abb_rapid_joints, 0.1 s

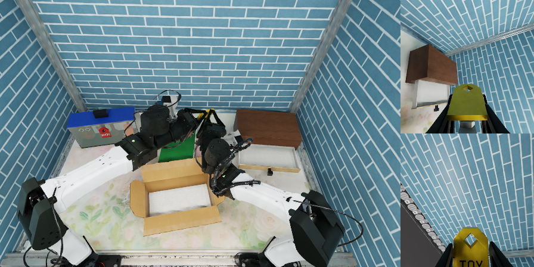R joints 45 81 52 43 44 101, 382 -97 346, 99 0 15, 14 34 -93, 39. L joints -44 93 83 1 3 -70, 371 -67 355, 67 -73 -16, -14 -33 93, 39. Camera -132 -48 875, 64 -2 -77, -1 -100 2
T_ROB_R: MoveAbsJ [44.7,81.4,51.9,42.7,43.8,101.1], vmax, fine, tool0;
T_ROB_R: g_MoveTo 39.1;
T_ROB_L: MoveAbsJ [-44.2,93.1,83.0,1.1,2.8,-69.7], vmax, fine, tool0;
T_ROB_L: g_MoveTo 39.2;

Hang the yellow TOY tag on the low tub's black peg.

T_ROB_R: g_MoveTo 54.7;
T_ROB_L: g_MoveTo 0.0;
